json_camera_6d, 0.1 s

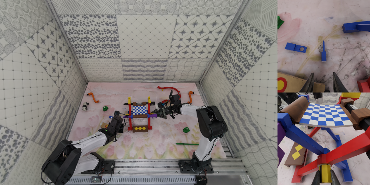R 109 158 886, -94 25 24, -6 -80 60, 19. L -154 235 891, 4 -6 100, 100 8 -4, 33. Camera 881, 0 -64 -77
{"right": {"position": [0.109, 0.158, 0.886], "rotation": [-0.340, -0.547, -0.765, -0.060, -0.799, 0.598], "gripper": 0.019}, "left": {"position": [-0.154, 0.235, 0.891], "rotation": [0.074, -0.995, -0.060, 0.996, 0.076, -0.038], "gripper": 0.033}}

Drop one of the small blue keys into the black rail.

{"right": {"position": [0.109, 0.158, 0.886], "rotation": [-0.340, -0.546, -0.765, -0.060, -0.800, 0.597], "gripper": 0.000}, "left": {"position": [-0.151, 0.227, 0.890], "rotation": [0.057, -0.995, -0.088, 0.997, 0.061, -0.046], "gripper": 0.034}}
